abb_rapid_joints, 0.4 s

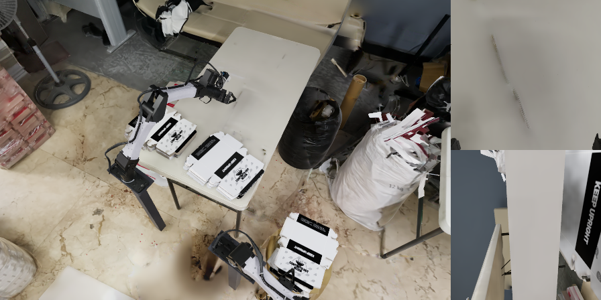R joints -100 170 65 -37 -75 -52, 129 -519 -163, 99 1 -15, -15 0 -99, 11. L joints -7 138 112 -18 14 -12, 629 195 79, 68 -32 -66, -14 -94 31, 92. Camera -232 -437 1178, 44 33 -83, 60 -80 -1
T_ROB_R: MoveAbsJ [-100.3,170.3,64.9,-36.7,-75.2,-52.0], vmax, fine, tool0;
T_ROB_R: g_MoveTo 11.2;
T_ROB_L: MoveAbsJ [-6.7,137.7,112.4,-17.6,14.4,-11.9], vmax, fine, tool0;
T_ROB_L: g_MoveTo 91.8;

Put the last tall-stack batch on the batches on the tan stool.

T_ROB_R: MoveAbsJ [-100.2,178.0,71.9,-36.0,-75.6,-52.0], vmax, fine, tool0;
T_ROB_R: g_MoveTo 0.0;
